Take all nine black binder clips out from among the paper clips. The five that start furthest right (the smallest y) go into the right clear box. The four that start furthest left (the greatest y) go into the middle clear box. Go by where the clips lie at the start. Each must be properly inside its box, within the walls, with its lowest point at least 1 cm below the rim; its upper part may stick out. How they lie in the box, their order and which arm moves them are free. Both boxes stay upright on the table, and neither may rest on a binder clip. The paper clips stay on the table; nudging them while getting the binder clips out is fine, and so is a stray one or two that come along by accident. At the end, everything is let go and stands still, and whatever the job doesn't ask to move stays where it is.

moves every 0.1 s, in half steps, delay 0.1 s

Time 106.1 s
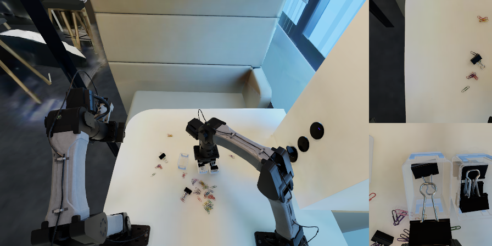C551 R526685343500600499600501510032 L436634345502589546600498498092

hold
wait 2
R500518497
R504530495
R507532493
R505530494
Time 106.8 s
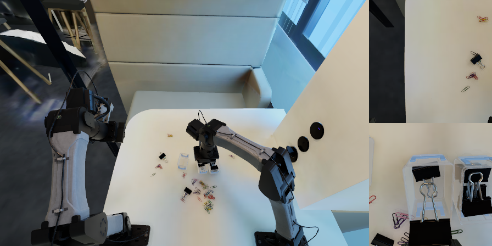C551 R527688342499600499600501510032 L436634345502589546600498498092

R500526497
R500524500
R502522499
R500522497
R500520497
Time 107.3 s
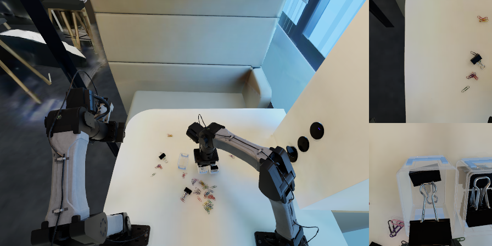C551 R527692343499600500600501510032 L436634345502589546600498498092

R500522500
R500524500
R500524497
R502522496
R502518496
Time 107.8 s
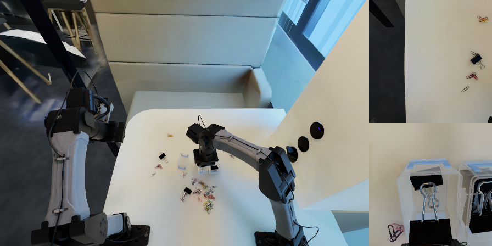C551 R526693343498600501599502510032 L436634345502589546600498498092

R502518499
R500518497
R500518497
R503518498
R503516498
R502514499
R500512497
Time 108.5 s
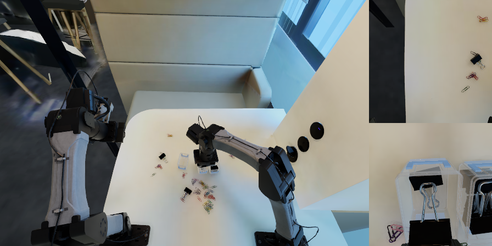C551 R526694343498600500599502510032 L436634345502589546600498498092

R502510499
R500506500
hold
hold
hold
